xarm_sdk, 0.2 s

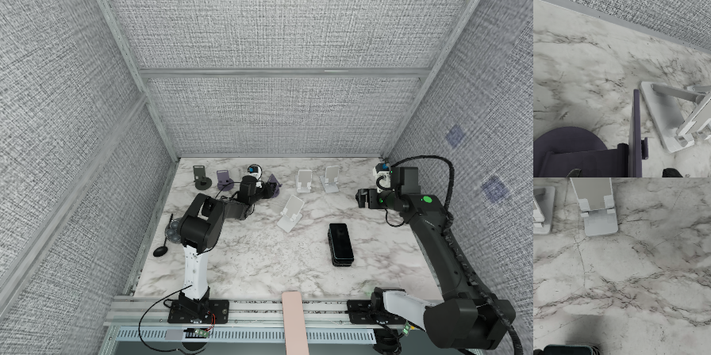R 324 -302 225, 65 2 -76, 3 -100 0, 98. L 489 59 78, 74 -55 -38, -31 -78 54, 46. Camera -127 67 876, 64 1 -77, 0 -100 -1
right.set_servo_cartesian([324.1, -302.3, 224.6, -179.8, -40.3, 1.9])
right.set_gripper_position(846)
left.set_servo_cartesian([489.4, 59.0, 78.4, 125.2, -48.8, 25.4])
left.set_gripper_position(393)

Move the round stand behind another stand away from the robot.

right.set_servo_cartesian([323.8, -302.4, 224.5, -179.9, -40.3, 1.9])
right.set_gripper_position(847)
left.set_servo_cartesian([493.0, 55.2, 84.9, 123.8, -49.5, 25.1])
left.set_gripper_position(388)
